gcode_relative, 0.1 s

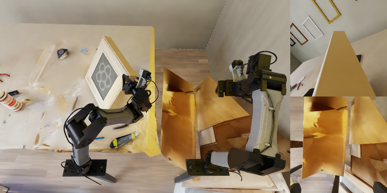R 275 -356 313, 44 2 -90, -2 -100 -3, 92. L 391 87 262, 89 45 5, 39 -72 -58, 57. Camera -121 16 936, 51 -1 -86, -1 -100 1

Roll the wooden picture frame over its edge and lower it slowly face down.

T1 G91 G1 X0.0 Y0.0 Z0.0 A0.0 B0.0 C0.0 S92.0
T2 G91 G1 X-4.6 Y8.7 Z5.8 A-1.9 B-1.0 C0.0 S15.6
